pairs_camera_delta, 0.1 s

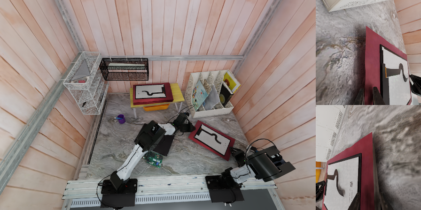R 510 308 884, -14 -35 93, 51 78 37, 26. L 276 182 983, 85 20 49, 52 -23 -82, 12. Camera 896, 2 -62 -78

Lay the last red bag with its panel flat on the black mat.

R: position x=-16 y=-5 z=+2 rotation rx=-0.1 ry=-3.2 rz=+0.1 grip=+1 | L: position x=-5 y=-3 z=-3 rotation rx=+0.2 ry=+0.0 rz=+0.5 grip=-3
